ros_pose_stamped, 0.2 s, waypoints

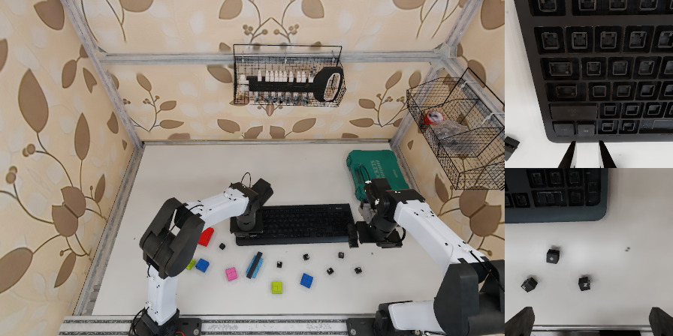R 219 -288 104, -1 0 -100, 0 -100 0, 94. L 288 80 42, 5 0 -100, 2 -100 0, 18. Camera -123 52 905, 63 1 -78, 0 -100 -1
right_pose: {position: {x: 0.2195, y: -0.2885, z: 0.1037}, orientation: {x: -1.000, y: 0.001, z: 0.006, w: 0.002}}
right_gripper: {position: 0.0942}
left_pose: {position: {x: 0.2879, y: 0.0802, z: 0.0416}, orientation: {x: 1.000, y: 0.011, z: 0.025, w: 0.000}}
left_gripper: {position: 0.0176}

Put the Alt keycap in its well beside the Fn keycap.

right_pose: {position: {x: 0.2190, y: -0.2879, z: 0.1033}, orientation: {x: -1.000, y: 0.003, z: 0.005, w: -0.002}}
left_pose: {position: {x: 0.2879, y: 0.0852, z: 0.0466}, orientation: {x: 1.000, y: -0.013, z: 0.022, w: -0.002}}
left_gripper: {position: 0.0359}
